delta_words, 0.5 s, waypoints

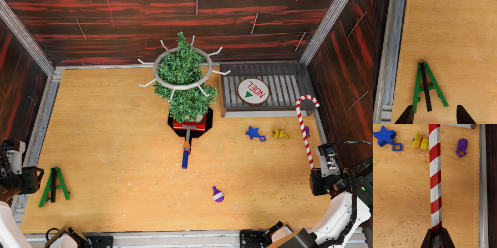R 401 792 230, -1 79 61, 99 -9 14, 10. L -463 717 210, -6 82 57, 100 0 9, 42. Camera 924, -1 89 46, 100 2 0

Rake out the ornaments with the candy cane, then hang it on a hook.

R left 114 up 57 away 40 tipaway 32 ccw 22 tipleft 5 close 10 L right 0 close 1
